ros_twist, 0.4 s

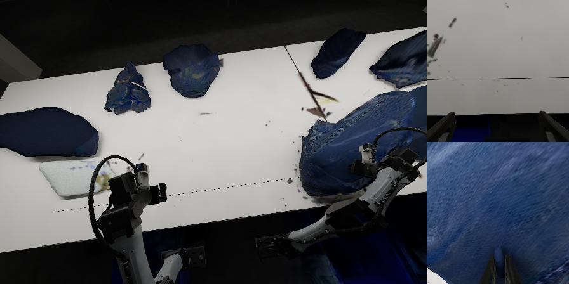R 283 -622 168, 36 -9 -93, -39 -92 -6, 12. L 281 271 310, 46 -1 -89, 0 -100 1, 93. Camera 119 14 967, 45 -1 -89, -13 -99 -6

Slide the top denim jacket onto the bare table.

right_twist: {linear: {x: 0.001, y: 0.000, z: 0.000}, angular: {x: 0.00, y: 0.00, z: 0.00}}
right_gripper: {position: 0.000}
left_twist: {linear: {x: 0.000, y: 0.000, z: 0.000}, angular: {x: 0.00, y: 0.00, z: 0.00}}
left_gripper: {position: 0.093}
